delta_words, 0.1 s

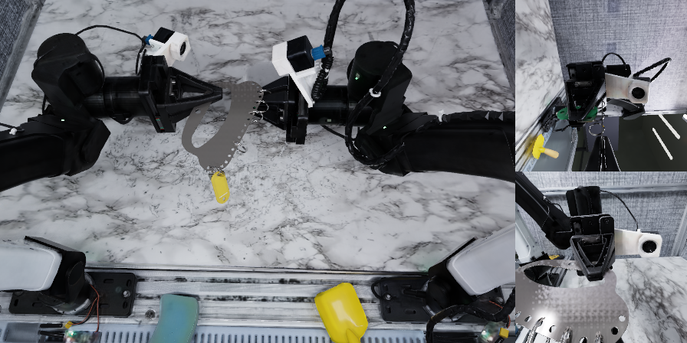R -19 480 371, -100 2 7, 7 3 100, 5. L -65 455 366, 100 -3 2, -2 -100 -5, 2. Camera 707, 0 88 47, 100 1 0

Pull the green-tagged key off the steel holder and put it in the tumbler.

R left 3 down 27 near 8 tipaway 1 ccw 2 tipleft 1 close 5 L right 9 down 12 near 5 tipnear 4 cw 2 tipleft 2 close 2
